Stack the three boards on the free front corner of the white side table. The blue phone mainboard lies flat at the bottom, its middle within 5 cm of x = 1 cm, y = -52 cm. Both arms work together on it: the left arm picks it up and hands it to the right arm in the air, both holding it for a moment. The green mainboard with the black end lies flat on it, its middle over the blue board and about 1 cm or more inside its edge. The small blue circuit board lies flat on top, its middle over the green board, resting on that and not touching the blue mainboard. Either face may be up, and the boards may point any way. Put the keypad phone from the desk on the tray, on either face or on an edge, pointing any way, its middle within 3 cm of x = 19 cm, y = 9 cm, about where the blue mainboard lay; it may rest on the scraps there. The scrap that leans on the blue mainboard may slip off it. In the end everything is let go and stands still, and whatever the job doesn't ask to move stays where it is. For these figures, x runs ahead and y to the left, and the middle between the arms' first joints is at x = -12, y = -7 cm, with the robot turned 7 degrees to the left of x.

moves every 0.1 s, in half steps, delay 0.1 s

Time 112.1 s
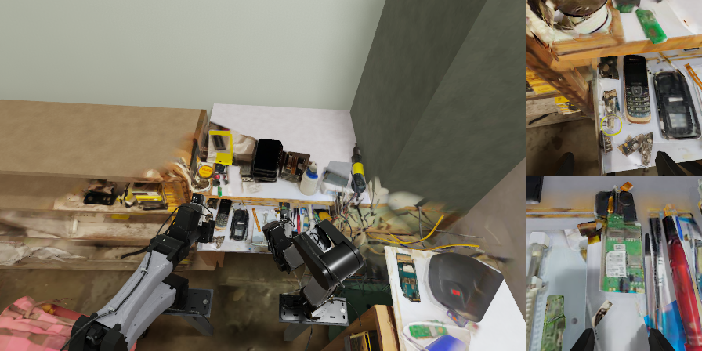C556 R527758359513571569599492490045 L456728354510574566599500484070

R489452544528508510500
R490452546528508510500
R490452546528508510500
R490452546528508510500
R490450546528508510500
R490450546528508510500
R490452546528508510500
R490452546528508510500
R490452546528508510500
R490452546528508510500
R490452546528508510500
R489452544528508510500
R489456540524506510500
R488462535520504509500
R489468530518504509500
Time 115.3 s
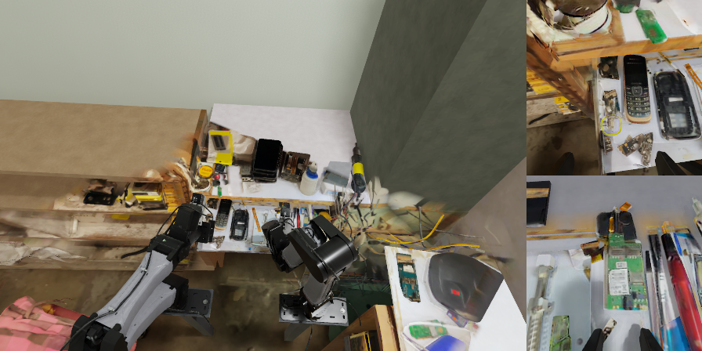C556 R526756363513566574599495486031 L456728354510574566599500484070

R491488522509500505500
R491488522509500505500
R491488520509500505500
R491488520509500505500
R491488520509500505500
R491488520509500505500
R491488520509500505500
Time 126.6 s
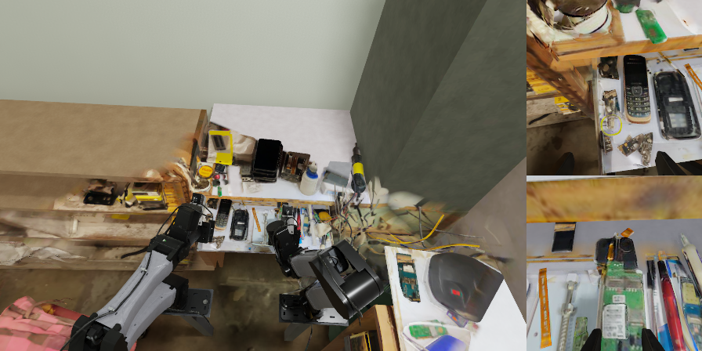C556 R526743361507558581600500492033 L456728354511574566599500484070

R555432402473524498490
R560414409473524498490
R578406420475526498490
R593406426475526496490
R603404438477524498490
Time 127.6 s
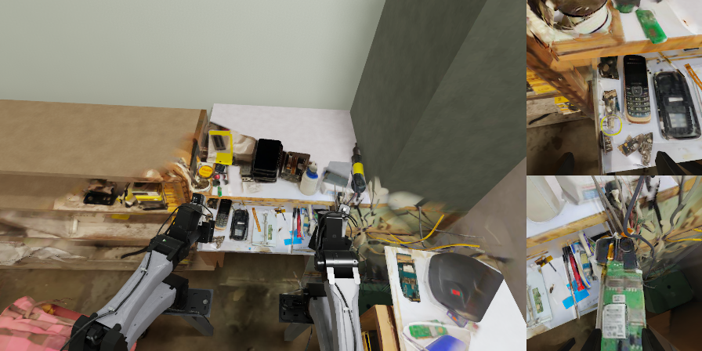C556 R560708335530577556589498455033 L456728354511574566599500484070

R535452476504474501490
R513458496510470498490
R520460499515470493490
R528466497517472491490
R556464483518484489490
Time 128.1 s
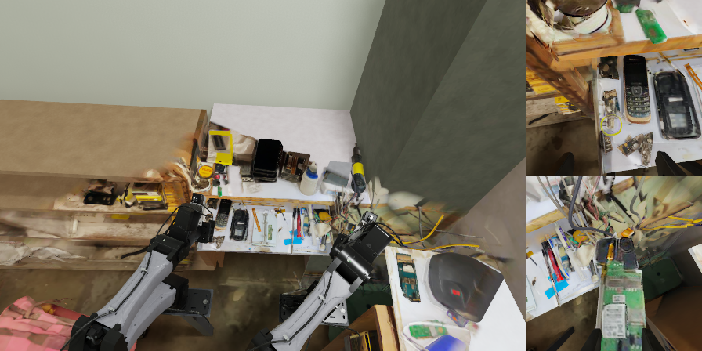C556 R570704325529581551587500451033 L456728354511574566599500484070

R538462500518478487490
R538466500519472483490
R541470493519472481490
R561472476519482479490
R545472492517480479490
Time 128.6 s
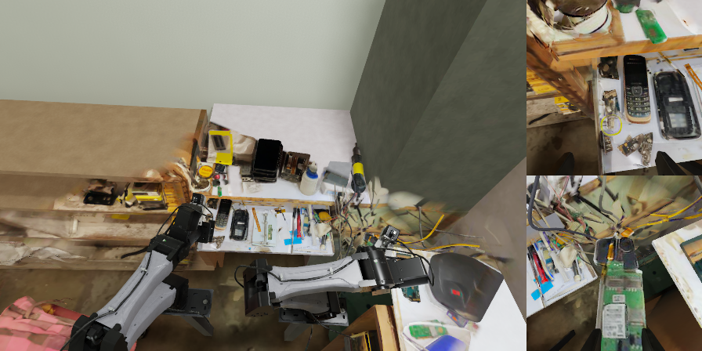C556 R581705316529580553585504448033 L456728354511574566599500484070

R545474490516476477490
R548476482518476475490
R559480468518482477490
R559488464518478477490
R550488471518476475490
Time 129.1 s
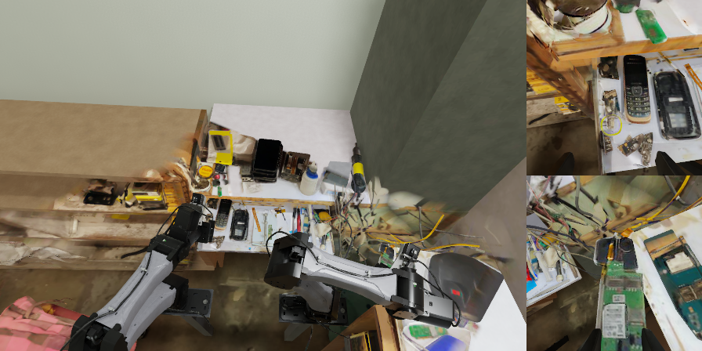C556 R591707308528576559587506451033 L456728354511574566599500484070

R542484475518478473490
R536482482516480473490
R526478496512484478490
R522478498511486480490
R520476499512490484490
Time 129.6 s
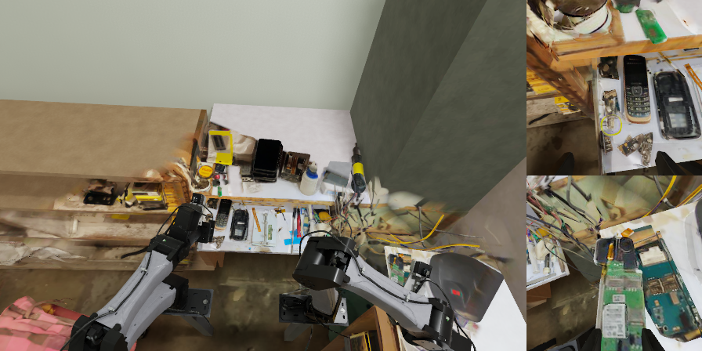C556 R598709300526571566592504460033 L456728354511574566599500484070

R521478494514492486490
R520480497512494488490
R516480499512494490490
R516478501512496490490
R516480501512496490490
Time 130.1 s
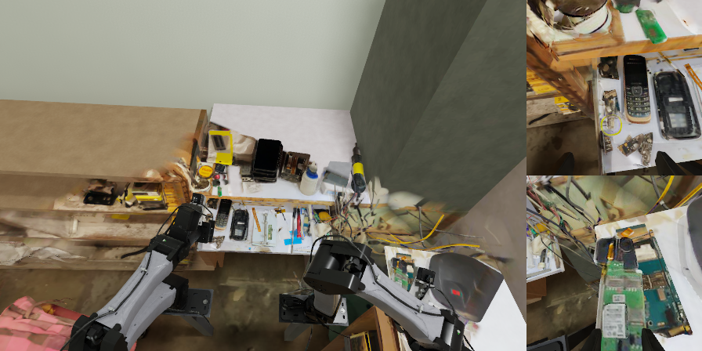C556 R600710297525569568593502464033 L456728354511574566599500484070

R515480504512498490490
R513476506511498492490
R510474509511500492490
R508474511511500492490
R506476513511500494490
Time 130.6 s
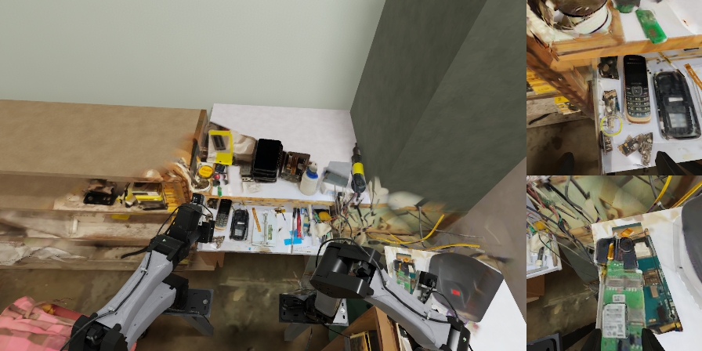C556 R601711296525567570594500466033 L456728354511574566599500484070

R506476513511502494490
R506476513512502496490
R506478513512502496490
R506478513510502496490
R506478513510502496490
R506478513510502496490
R506478511510502496490
R506478511510502496490
R506480511510502496490
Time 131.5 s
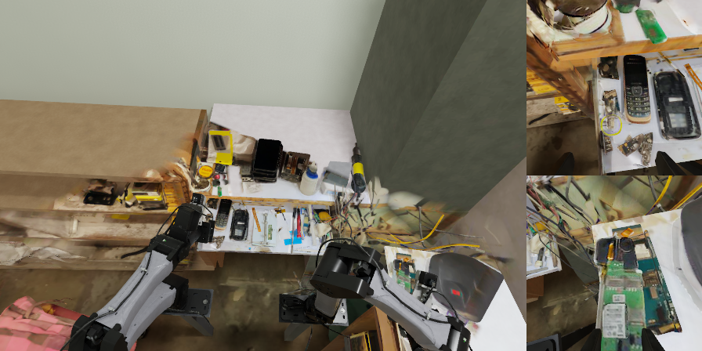C556 R602710296525567570594500466033 L456728354511574566599500484070

R506482511510502496490
R506482509508502497490
R504482510508502497490
R504484510508500497490
R504484510508502497490
R504484510508502497490
R504484510508502497490
R504484510506500497490
R503484508506500497490
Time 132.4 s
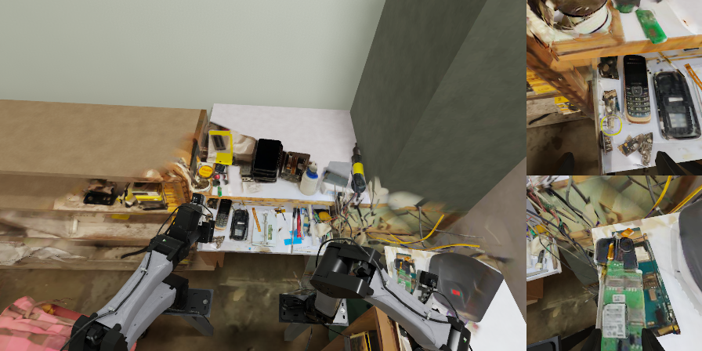C556 R602710296526566571594500466033 L456728354511574566599500484070

R503486508
R503488506
R503488506
R503488506
R514498510
R525508516
R536518520
R546528519
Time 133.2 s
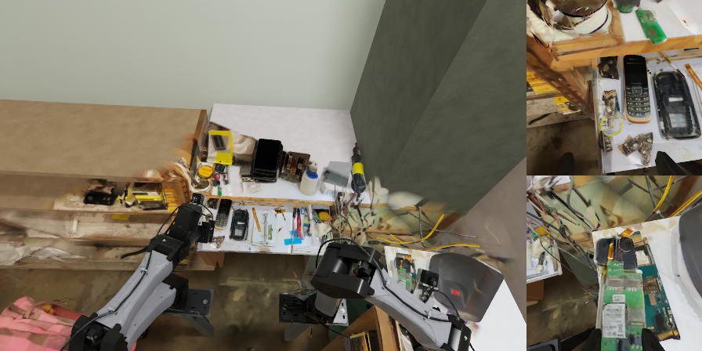C556 R603710298525565572595500467033 L456728354511574566599500484070

R541534515
R535536512504504497490
R524532508504504497490
R519528505503504495490
R513520506
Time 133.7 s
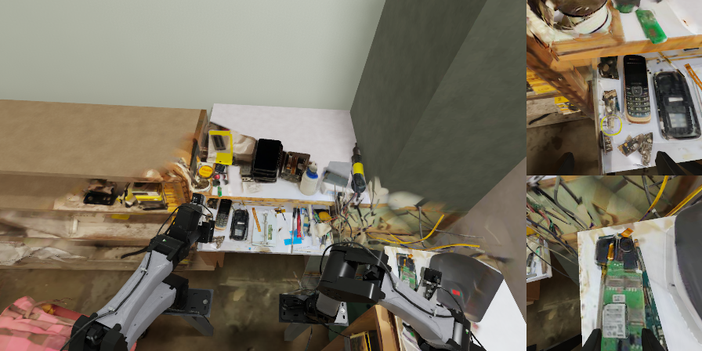C556 R608714300525565572595499468033 L456728354511574566599500484070

R511514506
R509510507
R507508507
R506508509504502501515
R506508509504502501515
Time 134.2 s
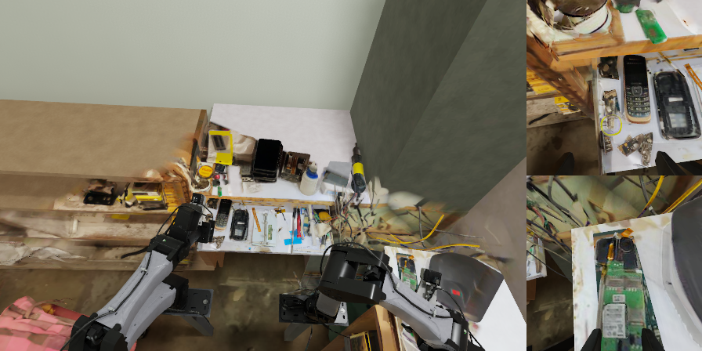C556 R609716299526565571594498467034 L456728354511574566599500484070

R505508507504502501511
R505508507
R505508507
R505508507
R505508507
R505508507
R491486508507500503500
R477464508507498507500
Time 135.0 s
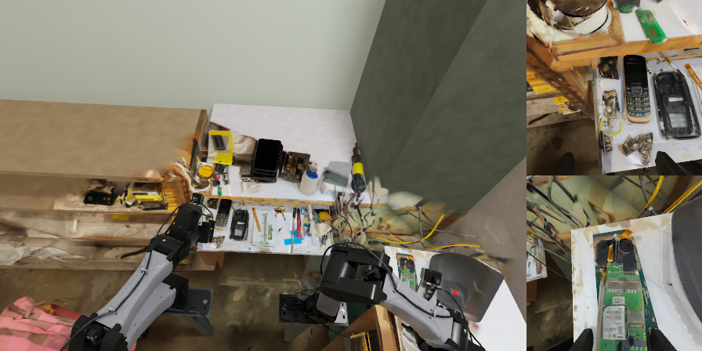C556 R609716300526565571594498467047 L456728354511574566599500484070

R462444513508500509500
R452428518506504509500
R437432535
R425442549
R431460548
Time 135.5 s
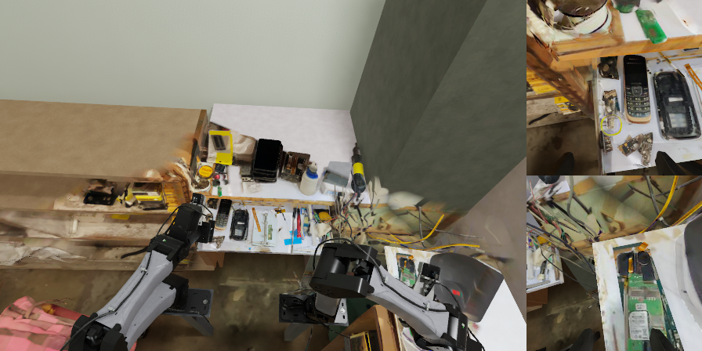C556 R603708303525564573594502466047 L456728354511574566599500484070

R424480555501502508500
R422490556500502510500
R431492548499504508500
R429498546497506509500
R429508546495510509500
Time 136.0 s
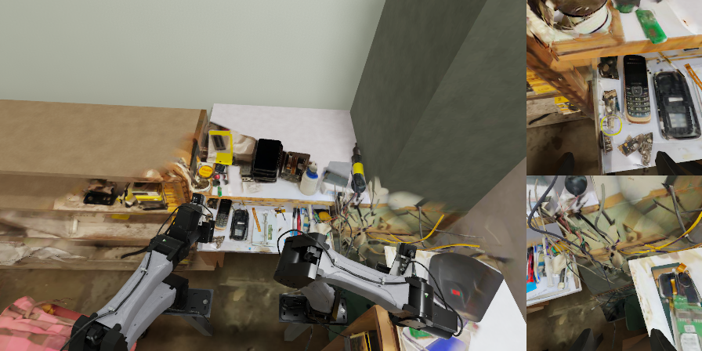C556 R590704313526565572594499467047 L456728354511574566599500484070

R443512536495510509500
R448518531491516506493
R454528528487524506493
R469528519487520506500
R478524516489534498493
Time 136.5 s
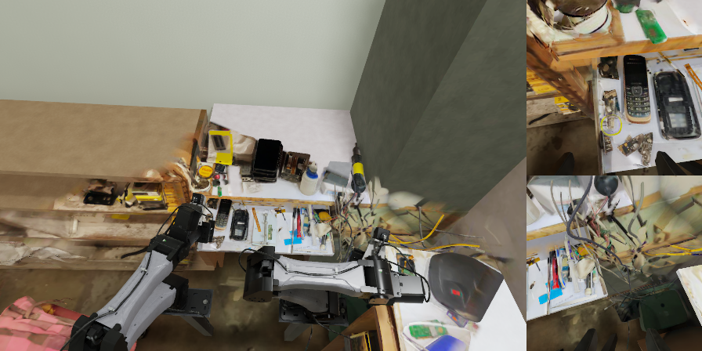C556 R575706324521567571595503468040 L456728354511574566599500484070

R495526517493548495494
R479528534499540492490
R490510538510544486493
R516496538516554489500
R523488541520554488500
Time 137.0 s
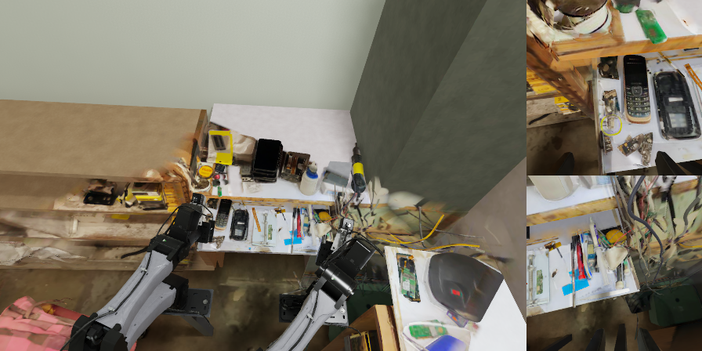C556 R557715331515573567597503475028 L456728354511574566599500484070

R522480545526550487500
R511480551527540489494
R497486555525530494494
R491488558524526496493
R484488560526520496500
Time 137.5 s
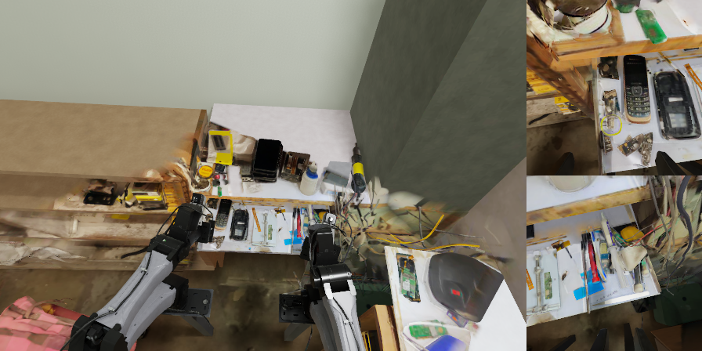C556 R549720336517574565596502472021 L456728354511574566599500484070

R476490561526516498495
R470490562526512500500
R466496566527512502494
R461502571527510502495
R463502571527510502500
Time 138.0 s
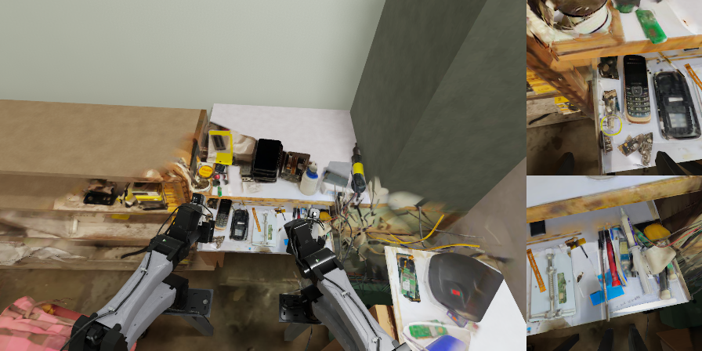C556 R539726343515575564597502476012 L456728354511574566599500484070

R462504573531510501500
R463506579535510502500
R473498569535510502500
R475500571535510502500
R472500576539510502500
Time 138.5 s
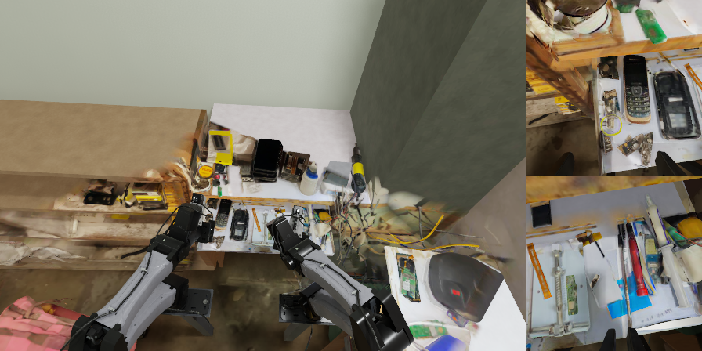C556 R530737349514576563598500479011 L456728354511574566599500484070

R468512578536508500495
R474514573534510498495
R481498568535510502500
R484484563537510504496
R491484554533510501500
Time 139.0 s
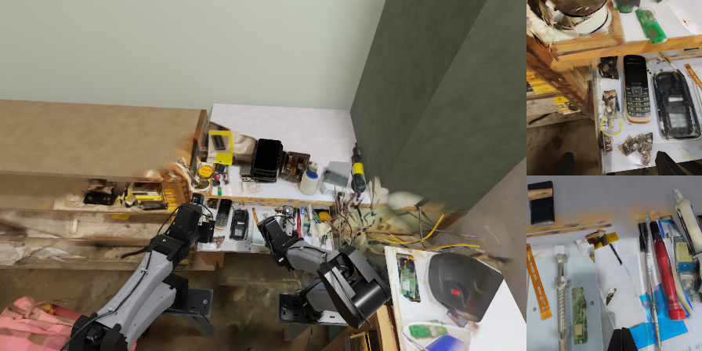C556 R525747356514574566598499480001 L456728354511574566599500484070

R497490543528510497500
R500488538524508496500
R502484534524508496500
R503480532524508496500
R508480525519508495500
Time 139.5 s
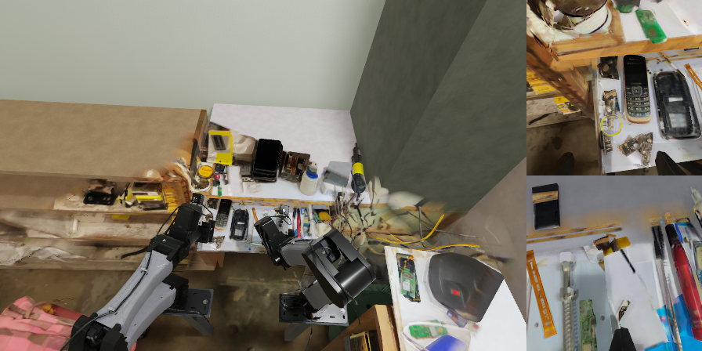C556 R522751359513572568598501481000 L456728354511574566599500484070

R515480518515508493500
R518482511513508492500
R518484509511508490500
R518484511511508490500
R518484511511508490500
R518484511513508492500
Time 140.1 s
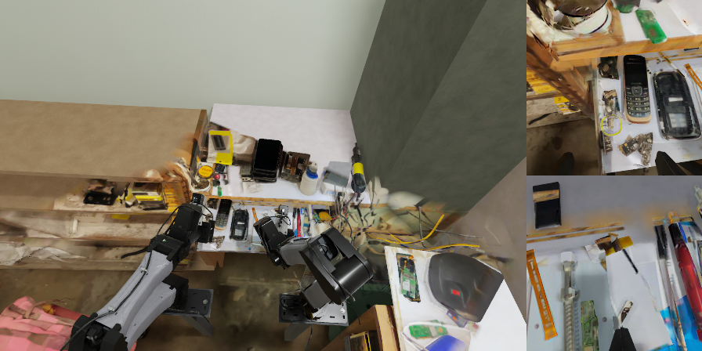C556 R522752360513572568598501481000 L456728354511574566599500484070

R518482511513508492500
R518482511513508492500
R518482513513508492500
R518482513513508492500
R516482513513508492500
R518482511513508492500
R518482513513508492500
R518482513513508492500
R518482513513508492500
R518482513513508492500
R518482513513508492500
R516482512513508492500
R512484512511506494500
R508486511510504496500
R504486510508504499500
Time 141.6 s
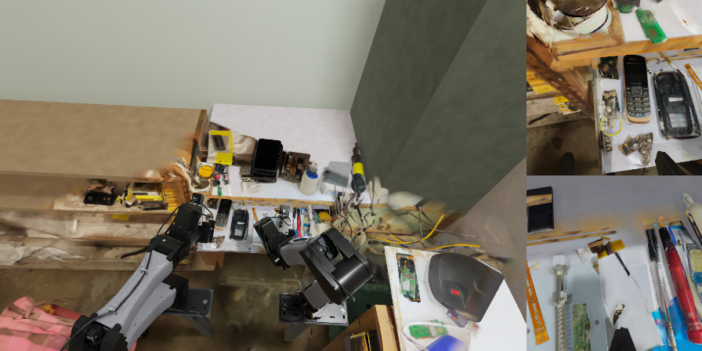C556 R523751360516571569598498479000 L456728354511574566599500484070

R504488510508504499500
R502488510508502499500
R502488510506502499500
R501488508506502499500
R501488508506502499500
R501488508506502499500
R501488508506502499500
R492490524512496502500
R482492537519488505500
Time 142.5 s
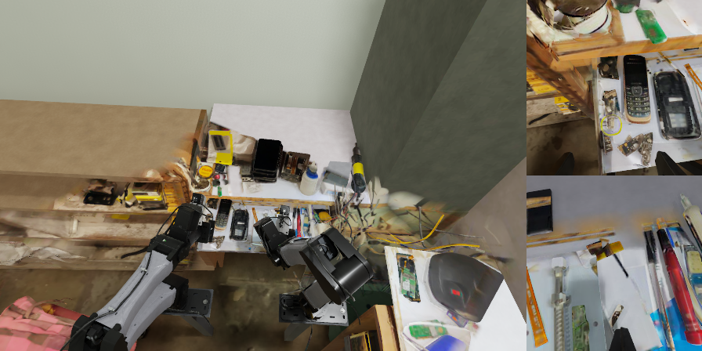C556 R524751360517570570598498478000 L456728354511574566599500484070

R488504538519488503500
R495516533514488502500
R498516525512494502500
R497512521513496504500
R492510515511498504500
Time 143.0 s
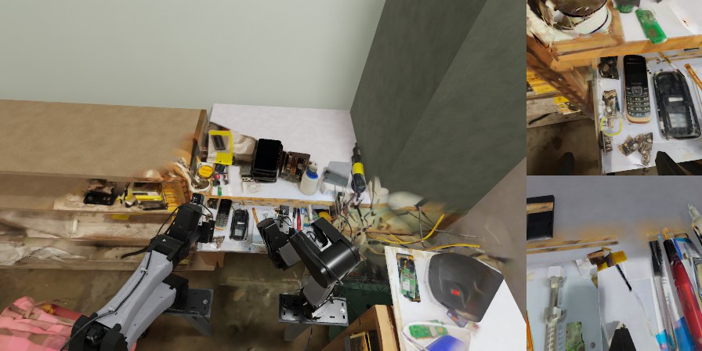C556 R524754364515565575598498482000 L456728354511574566599500484070

R494512511509500505500
R495514507507500503500
R496518501503498504500
R496512501502496502500
R494510499
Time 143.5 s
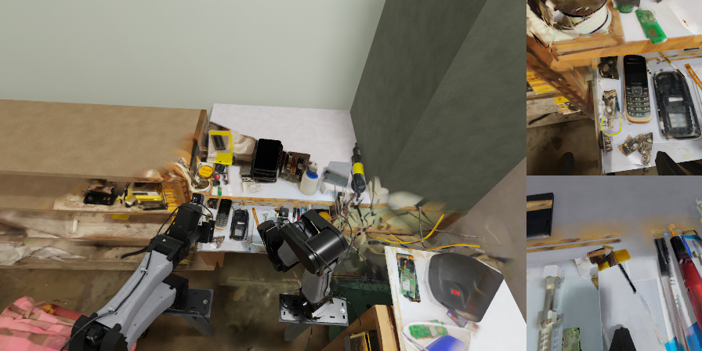C556 R524757365515563577598500482000 L456728354511574566599500484070

R497508505502492498500
R498506511504490497500
R502506514504490497500
R503506516504490499500
R505506517504490501500
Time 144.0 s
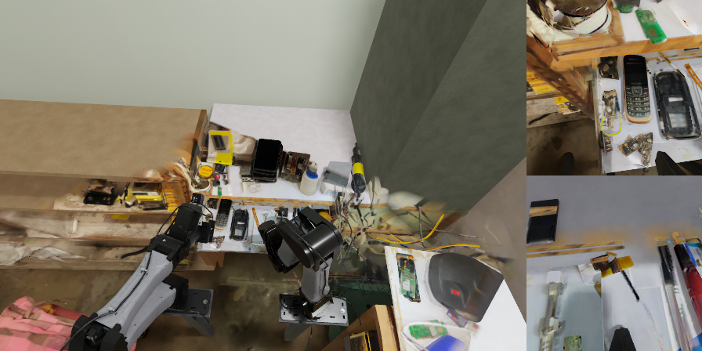C556 R524757367514560579599499484000 L456728354511574566599500484070

R501506518504488501500
R503506516502490500500
R502508514502490500500
R505514503498494500500
R504518497496496501500
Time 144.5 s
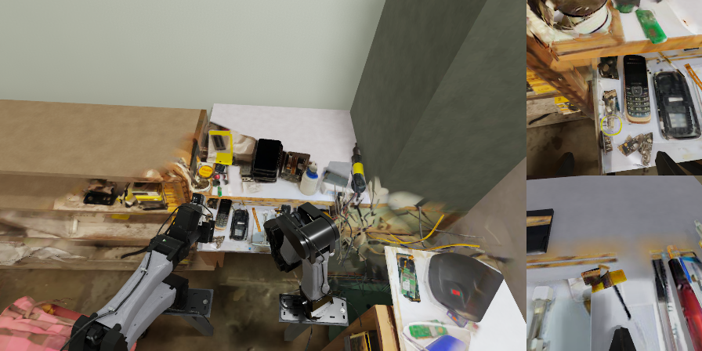C556 R527757370514557581599498485000 L456728354511574566599500484070

R501506492494496501500
R501494492496496501500
R503480481492496499500
R506468475488496502500
R511458466482496503500
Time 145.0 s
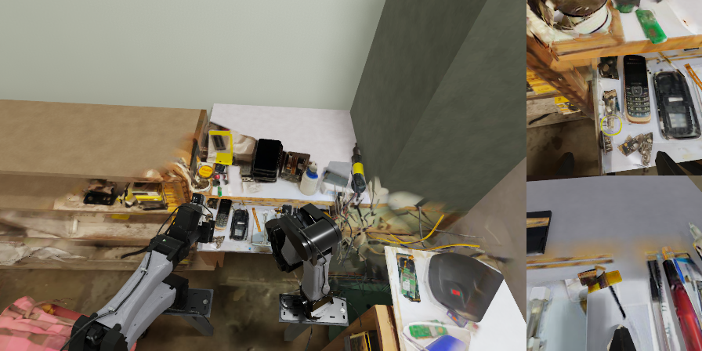C556 R527754369514556581599498484000 L456728354511574566599500484070

R516468453474496502500
R537492441466494502500
R550512435460494501500
R539528445464494500500
R530534448467488499500
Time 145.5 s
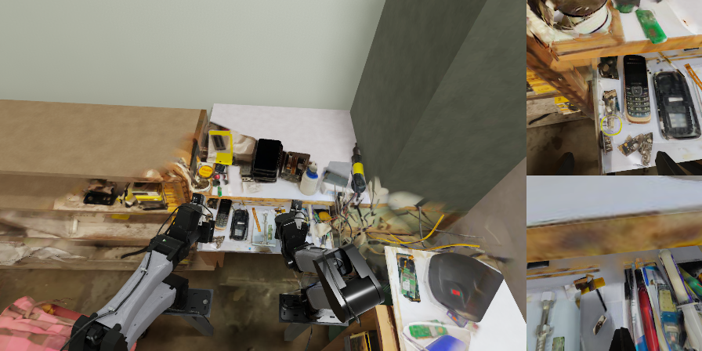C556 R534743365514561578598501482000 L456728354511574566599500484070

R525534455471486499500
R528524463478488502500
R516512475484488503500
R509510478487486504500
R505510481488486504500
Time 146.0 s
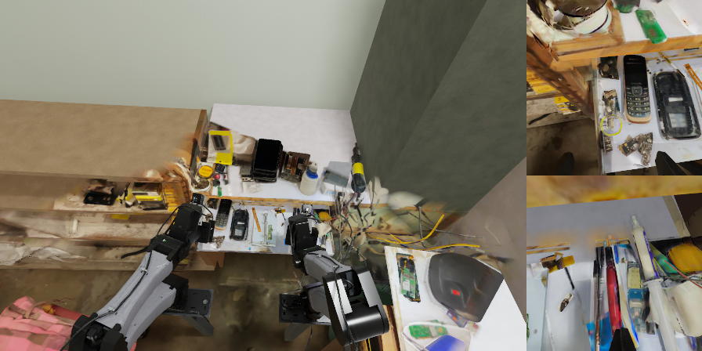C556 R542746359515569570598497482000 L456728354511574566599500484070

R505508483490488504500
R501508484491488506500
R502506486493488505500
R502506486493490505500
R500506488495490505500
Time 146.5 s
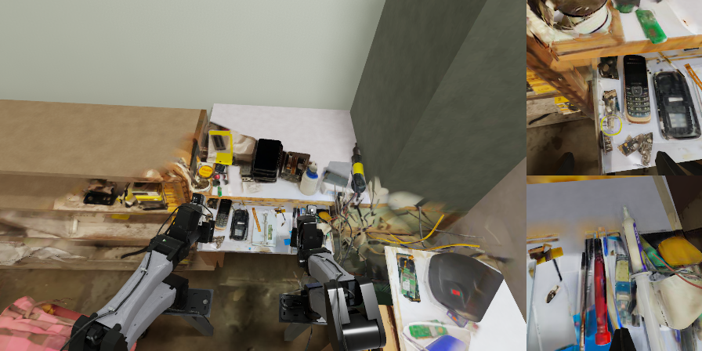C556 R546747357514572568599497483000 L456728354511574566599500484070

R494504491495490505500
R491504493497490505500
R487502494497490505500
R487500496499492506500
R488500498499494506500
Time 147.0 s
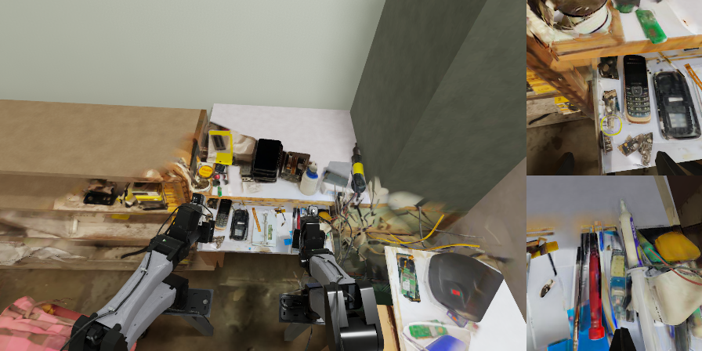C556 R547748356513574566599496485000 L456728354511574566599500484070

R488500498499494506500
R489500498499494506500
R489500498499494506500
R490500500499494506500
R490500500501494506500
R490498500501494504500
R490498500501494504500
R490498500501494504500
R490498500501494504500
R490498500501494506500
R490500500501494504500
R490500500499494504500
R492500499499496504500
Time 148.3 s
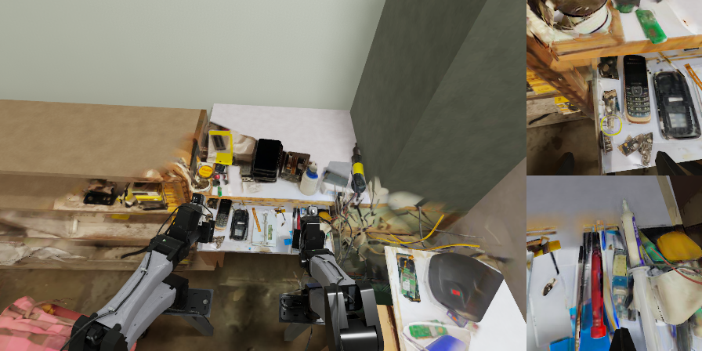C556 R546747356512574566599497486000 L456728354511574566599500484070

R492500499499496504500
R492500499501496504500
R492500499501496504500
R492500499501496504500
R492498501
R492498501
R492498501
R494498501
R494498501
R494494523511496502500
R496490547521494503500
R499498557521496503500
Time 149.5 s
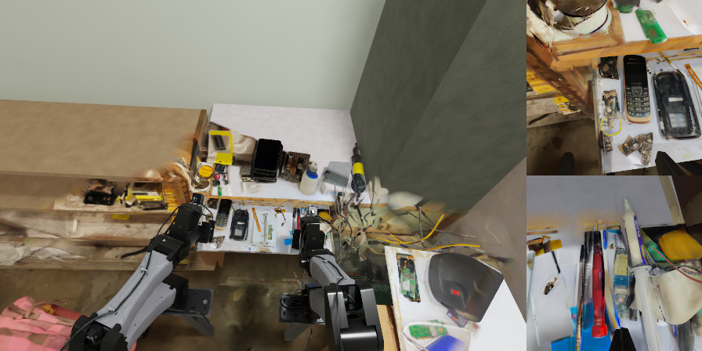C556 R546748356511573567599497487000 L456728354511574566599500484070

R504500558521498503500
R503500552521498503500
R502498550521498503500
R500504538516498501500
R499506531512498502500
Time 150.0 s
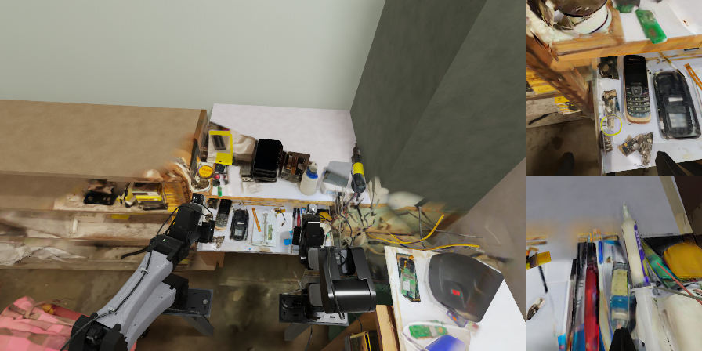C556 R547753362512572569599497486000 L456728354511574566599500484070

R498506525512498502500
R497508521511500502500
R498510512509500503500
R497508509507500503500
R497508505505500503500
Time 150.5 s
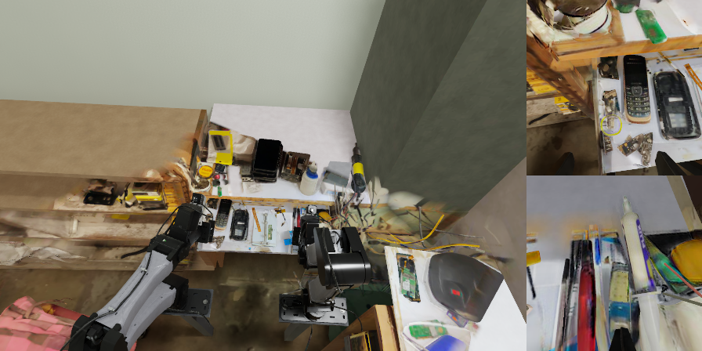C556 R548757363512571570599497486000 L456728354511574566599500484070

R497516496501500504500
R495524485492498503500
R493534473484498503500
R493538457474496504500
R494540442466496506500
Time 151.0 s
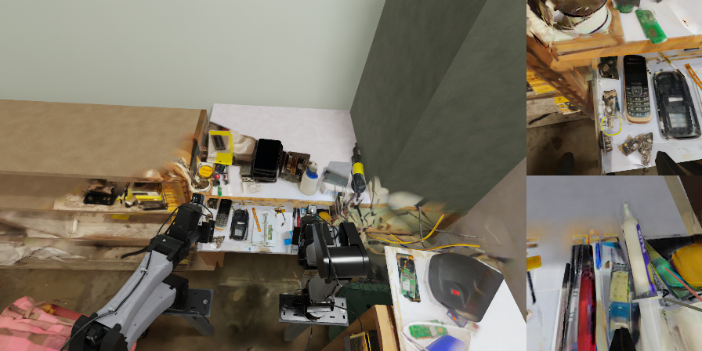C556 R548757364512569571599498485000 L456728354511574566599500484070

R497538436463498506500
R496538430461498507500
R499538431461502507500
R499536431461504507500
R497534432461506507500
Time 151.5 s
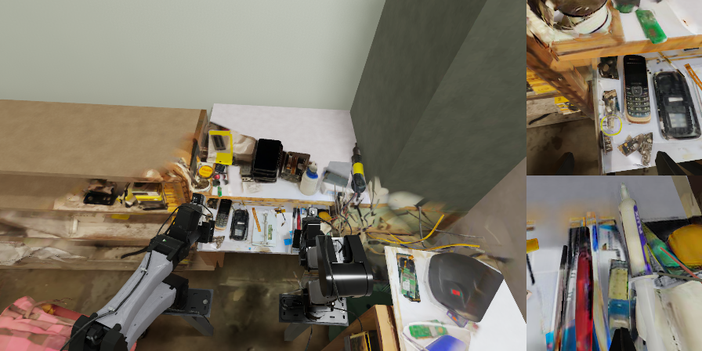C556 R548757359511574566599498486000 L456728354511574566599500484070

R497532432461506507500
R494532430461508509500
R495532432461508507500
R496532438464508506500
R494528442466506506500
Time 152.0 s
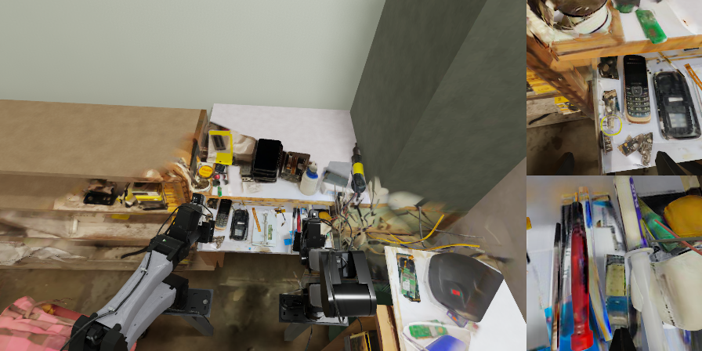C556 R548757354511580559599498483000 L456728354511574566599500484070

R490526441466504506500
R490526443468502505500
R492524455474502504500
R492520467480500503500
R493518473484500503500
